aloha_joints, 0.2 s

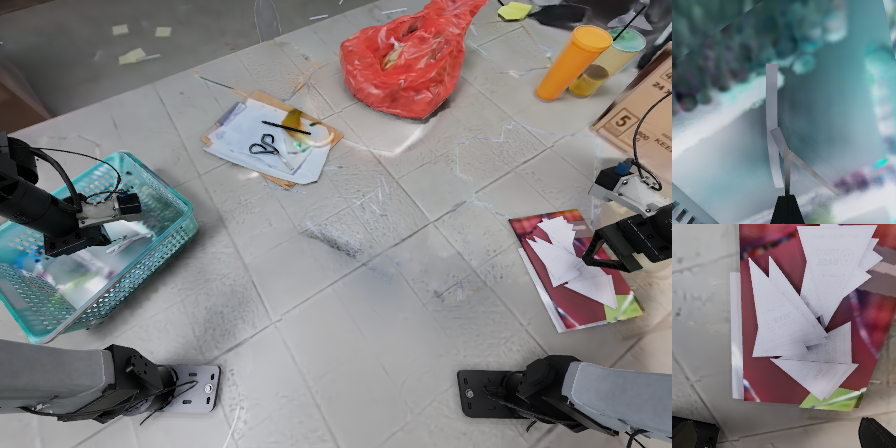R joints -33 88 72 -75 0 -52, 218 -452 131, -1 0 -100, 32 -95 0, 92. L joints 32 98 65 -56 0 94, 250 467 54, 1 1 -100, -88 -47 -1, 2. Camera 58 7 558, 43 0 -90, 2 -100 0
[0.560, 1.705, 1.127, -0.983, -0.003, 1.637, 0.02, -0.581, 1.535, 1.257, -1.303, 0.002, -0.902, 0.99]

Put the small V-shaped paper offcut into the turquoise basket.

[0.569, 1.736, 1.112, -0.957, -0.005, 1.637, 0.29, -0.581, 1.535, 1.257, -1.303, 0.002, -0.902, 1.00]
